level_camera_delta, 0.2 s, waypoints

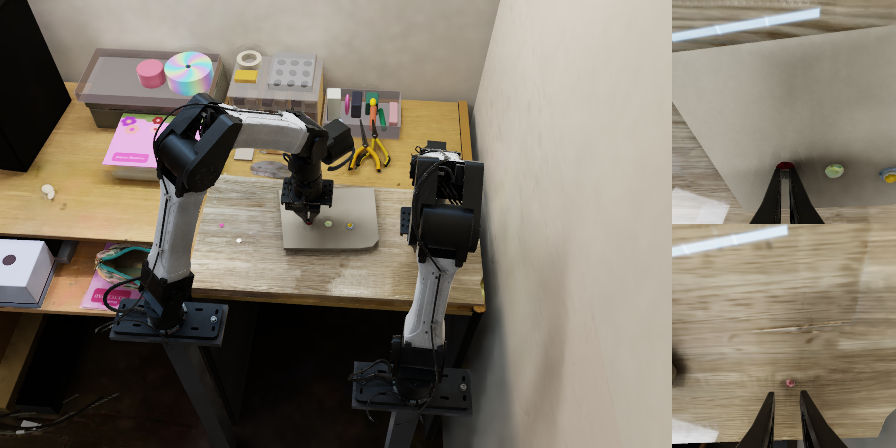R 181 1028 721, 0 100 0, 100 0 -8, 23. L -54 1024 794, -1 100 -1, 100 1 -7, 9. Camera 1056, 0 80 60, 100 0 0

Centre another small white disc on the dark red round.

R500500500500500500501 L500500500500500500515
